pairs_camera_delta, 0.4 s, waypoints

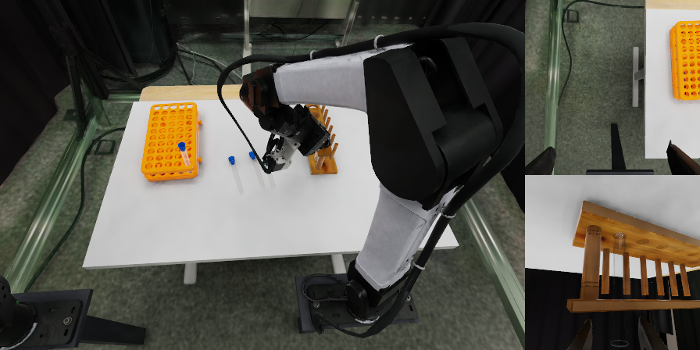R 136 -85 607, 63 11 77, -48 -73 49, 36. L -482 -120 372, -4 14 99, 100 -6 5, 92. Camera 551, 3 -56 -83

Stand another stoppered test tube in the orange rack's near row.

R: position x=-30 y=-19 z=-42 rotation rx=+3.8 ry=-0.9 rz=+12.3 | L: position x=+0 y=+0 z=+0 rotation rx=+0.1 ry=+0.0 rz=+0.0
